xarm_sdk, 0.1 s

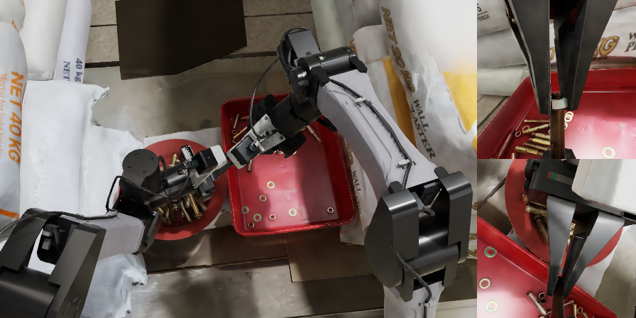R 405 -65 254, -2 59 -81, 75 54 38, 12. L 404 -33 216, 38 -92 -12, -90 -34 -27, 9. Camera 52 -21 934, 44 -3 -90, -10 -99 -2
right.set_servo_cartesian([405.2, -65.0, 254.1, 155.0, -27.2, 137.9])
right.set_gripper_position(115)
left.set_servo_cartesian([404.2, -32.8, 215.9, -114.4, -72.5, -134.1])
left.set_gripper_position(84)

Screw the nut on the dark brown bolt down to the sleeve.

right.set_servo_cartesian([404.2, -64.9, 253.1, 156.0, -28.1, 135.7])
right.set_gripper_position(0)
left.set_servo_cartesian([403.9, -32.9, 215.8, -114.4, -72.5, -134.1])
left.set_gripper_position(0)
